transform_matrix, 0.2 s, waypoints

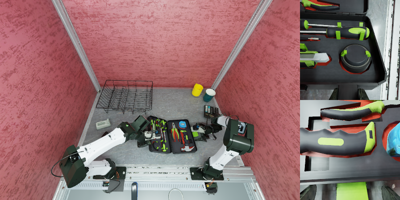R 251 -284 26, 1 62 -78, 100 1 2, 85. L 156 61 137, 2 -49 -87, -99 -10 3, 24. Camera -113 58 898, 62 0 -78, 1 -100 1
right matrix: -0.019 1.000 0.011 0.251 0.783 0.008 0.622 -0.284 0.621 0.020 -0.783 0.026; gripper: 0.085
left matrix: 0.107 -0.994 0.021 0.156 -0.865 -0.104 -0.491 0.061 0.490 0.034 -0.871 0.137; gripper: 0.024

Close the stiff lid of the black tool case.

right matrix: -0.007 1.000 -0.005 0.248 0.769 0.008 0.639 -0.280 0.639 0.001 -0.769 0.027; gripper: 0.086
left matrix: 0.090 -0.996 0.025 0.158 -0.826 -0.089 -0.556 0.048 0.556 0.029 -0.831 0.148; gripper: 0.000
